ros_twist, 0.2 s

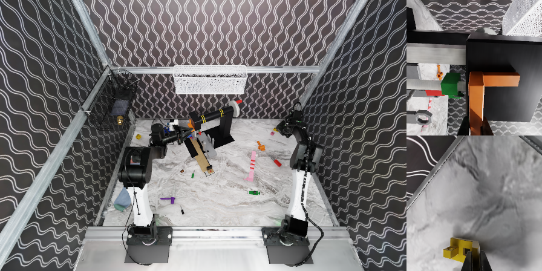R 630 -457 21, 59 -1 -81, -58 -70 -41, 6. L 477 134 198, 44 -90 -2, 5 0 100, 10. Camera -125 62 900, 63 0 -78, 0 -100 0

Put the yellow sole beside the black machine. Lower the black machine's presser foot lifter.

right_twist: {linear: {x: -0.019, y: 0.128, z: 0.046}, angular: {x: 0.00, y: 0.00, z: -0.02}}
right_gripper: {position: 0.000}
left_twist: {linear: {x: 0.000, y: 0.003, z: -0.018}, angular: {x: 0.18, y: -0.36, z: -0.01}}
left_gripper: {position: 0.000}
